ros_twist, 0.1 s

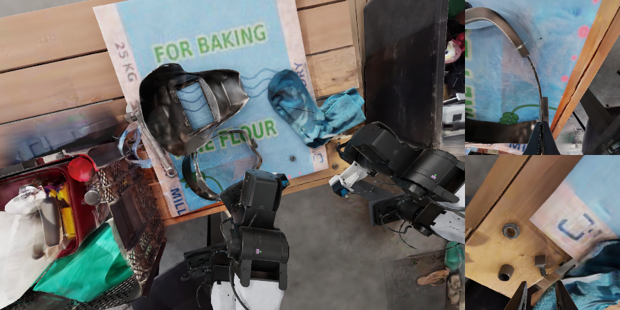R 250 -114 49, 0 0 -100, 72 69 0, 31. L 224 211 90, 0 1 -100, -96 -29 0, 3. Camera 432 235 623, -19 -6 -98, -23 -97 10

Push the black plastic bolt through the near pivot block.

right_twist: {linear: {x: -0.010, y: 0.011, z: -0.015}, angular: {x: 0.01, y: 0.01, z: 0.16}}
right_gripper: {position: 0.032}
left_twist: {linear: {x: 0.000, y: 0.000, z: 0.000}, angular: {x: 0.00, y: 0.00, z: 0.00}}
left_gripper: {position: 0.000}
